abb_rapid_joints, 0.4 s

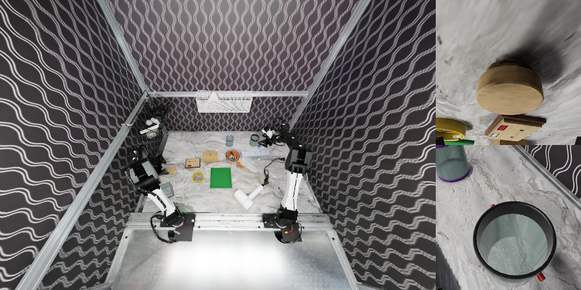R joints -11 138 117 -40 -51 -55, 566 -286 98, 45 69 -56, 84 -55 0, 93. L joints 35 109 82 -68 25 -79, 313 434 85, 17 -38 -91, 91 42 0, 92. Camera -126 58 887, 63 1 -78, 1 -100 -1
T_ROB_R: MoveAbsJ [-11.1,138.4,116.8,-40.0,-51.1,-54.9], vmax, fine, tool0;
T_ROB_R: g_MoveTo 92.6;
T_ROB_L: MoveAbsJ [35.3,109.1,82.1,-67.8,25.0,-79.0], vmax, fine, tool0;
T_ROB_L: g_MoveTo 92.1;

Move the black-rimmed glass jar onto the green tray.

T_ROB_R: MoveAbsJ [-11.8,138.9,115.4,-39.4,-50.5,-56.0], vmax, fine, tool0;
T_ROB_R: g_MoveTo 92.8;
T_ROB_L: g_MoveTo 92.9;
